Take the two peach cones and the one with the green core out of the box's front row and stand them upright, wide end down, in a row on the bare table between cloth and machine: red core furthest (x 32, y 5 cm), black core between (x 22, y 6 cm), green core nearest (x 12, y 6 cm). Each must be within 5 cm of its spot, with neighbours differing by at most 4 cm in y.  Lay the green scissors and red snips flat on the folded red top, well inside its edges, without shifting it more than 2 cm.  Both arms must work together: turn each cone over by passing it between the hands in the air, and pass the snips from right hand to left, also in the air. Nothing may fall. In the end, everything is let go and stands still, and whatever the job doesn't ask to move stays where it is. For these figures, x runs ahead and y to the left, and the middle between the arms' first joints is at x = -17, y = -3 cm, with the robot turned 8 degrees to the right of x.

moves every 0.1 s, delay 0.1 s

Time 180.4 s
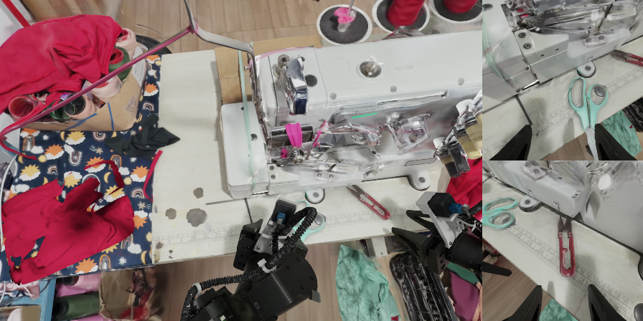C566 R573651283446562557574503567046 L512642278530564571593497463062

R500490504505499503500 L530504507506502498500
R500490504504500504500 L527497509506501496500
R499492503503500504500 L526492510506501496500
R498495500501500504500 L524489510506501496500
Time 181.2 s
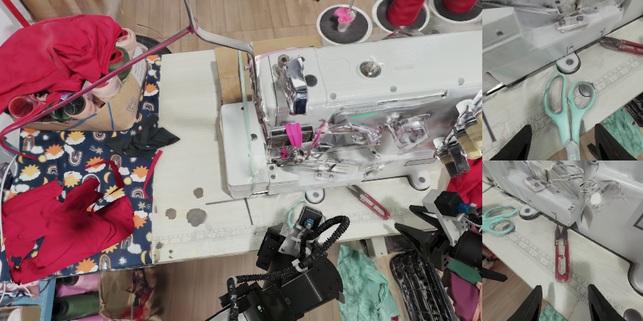C566 R573648285444557560573500568046 L522651278531565569591501458062

L517492507504501498500
L515490507505501498500
L514489506505500498500
L511489506505500498500
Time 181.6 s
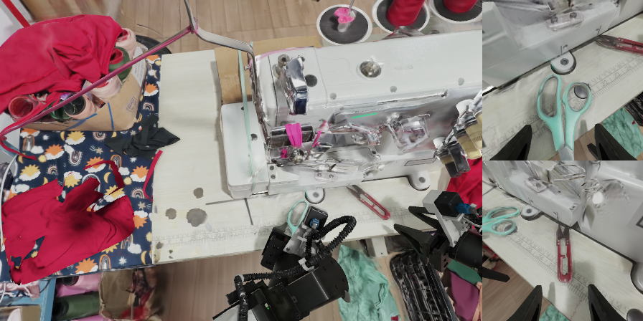C566 R573648284443557559573502568046 L524652279531565569590501457062

L510488507504500498500
L509488507504500497500
L509488507504500498500
L507490506504500498500
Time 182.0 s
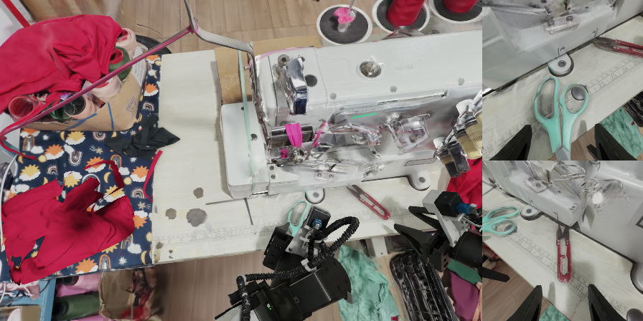C566 R573648284443557559573502568046 L525651279532564570590501457062

L504494504
L502498501
hold
hold
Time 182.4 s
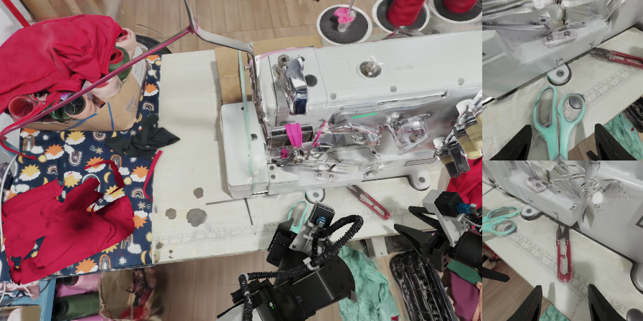C566 R573648284443557559573502568046 L527649280533561572591501458062

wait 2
R497507508500501497500 L509505509499500500500
R495512516500501495500 L517510517498500499500
R495513516500501495500 L516509517
R489518512498500497500 L512512514
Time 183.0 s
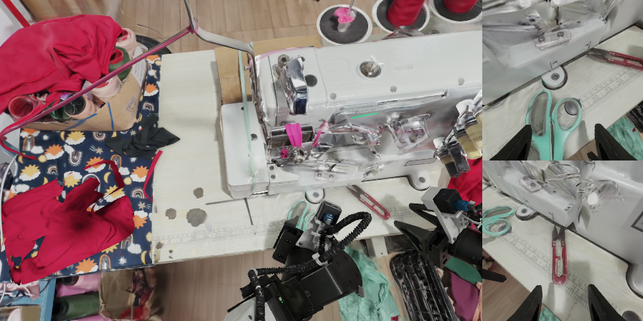C566 R573649287445558560573499568046 L530651283532562571590502457062

R488522508498501498500 L508513512
R488521504 L507512510498501498500
R492521503 L506512507498501498500
R497518503 L505509504498501497500
